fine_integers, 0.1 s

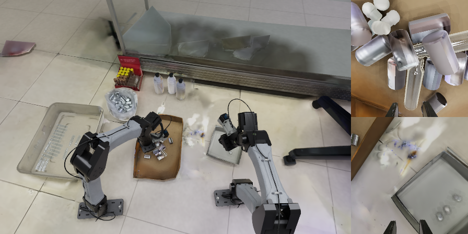R 222 -267 164, 41 31 -86, 41 -91 -13, 26. L 266 88 42, 0 0 -100, -93 -37 0, 27. Camera -143 -40 989, 52 -2 -85, -8 -100 -2
22194,-26682,16423,-27738,-5433,-7005,2623,26623,8819,4162,-25931,17674,-51,2700

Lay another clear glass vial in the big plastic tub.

22206,-26669,16432,-27728,-5437,-7018,2672,26424,8922,3958,-25948,17684,50,2580
